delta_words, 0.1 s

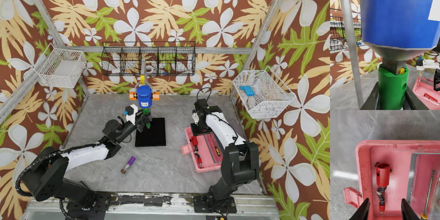R 186 748 446, -2 99 16, 98 -1 18, 44. L -92 597 481, 69 -13 71, 71 -1 -70, 32. Camera 871, 0 77 64, 100 0 0

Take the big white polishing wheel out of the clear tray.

R right 0 tipaway 0 open 1 L left 5 up 56 near 6 tipaway 6 tipright 4 close 12
